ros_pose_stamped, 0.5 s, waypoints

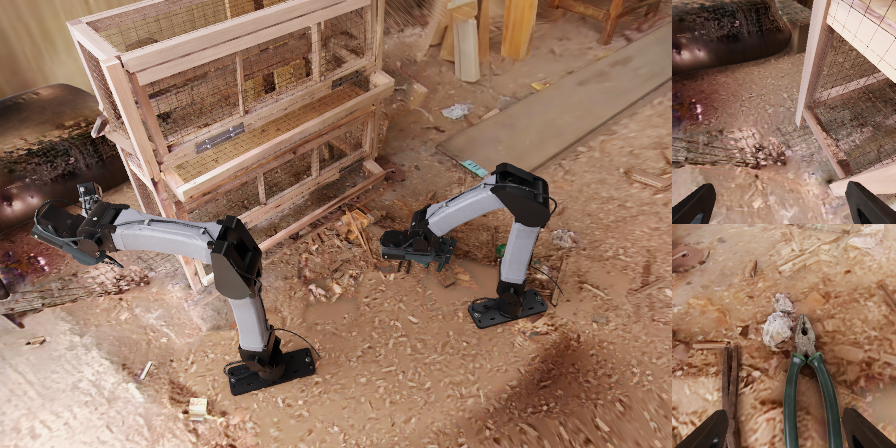R 223 -188 72, 64 -50 -59, -65 -76 -6, 81. L 267 589 300, 83 1 -55, 2 -100 2, 92. Camera -607 329 1102, 67 -20 -72, -28 -96 0
right_pose: {position: {x: 0.2234, y: -0.1879, z: 0.0720}, orientation: {x: 0.831, y: -0.322, z: 0.435, w: 0.131}}
right_gripper: {position: 0.0812}
left_pose: {position: {x: 0.2670, y: 0.5889, z: 0.3002}, orientation: {x: 0.881, y: 0.013, z: 0.474, w: 0.003}}
left_gripper: {position: 0.0920}

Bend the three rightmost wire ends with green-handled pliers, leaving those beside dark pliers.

right_pose: {position: {x: 0.2018, y: -0.1930, z: 0.1316}, orientation: {x: 0.844, y: -0.314, z: 0.405, w: 0.160}}
right_gripper: {position: 0.0811}
left_pose: {position: {x: 0.2670, y: 0.5889, z: 0.3002}, orientation: {x: 0.880, y: 0.012, z: 0.474, w: 0.003}}
